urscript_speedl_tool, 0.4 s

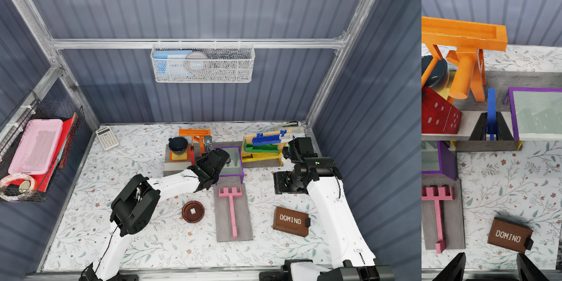R 248 707 372, -1 95 31, 100 0 2, 56. L -17 810 582, -7 47 88, 100 0 8, 8. Camera 925, -1 78 63, 100 1 0

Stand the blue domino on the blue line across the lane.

speedl(in_tool([0.000, 0.000, 0.000, 0.00, 0.00, 0.00]), a=5) # right
rq_move(91) # right
speedl(in_tool([0.000, -0.001, 0.001, 0.00, 0.00, 0.00]), a=5) # left
rq_move(255) # left
